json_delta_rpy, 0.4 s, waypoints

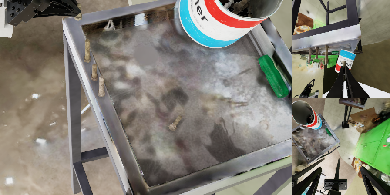R 276 -270 302, 48 0 -88, 2 -100 1, 95. L 431 184 99, 29 -73 -62, 93 36 1, 7. Camera -7 16 692, 49 3 -87, 27 -96 12

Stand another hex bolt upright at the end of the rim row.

{"right": {"position": {"x": 0.0, "y": 0.1, "z": 0.2}}, "left": {"position": {"x": -5.7, "y": -7.1, "z": 4.3}, "rotation": {"roll": -2.3, "pitch": 1.5, "yaw": -0.5}, "grip": 0.00}}
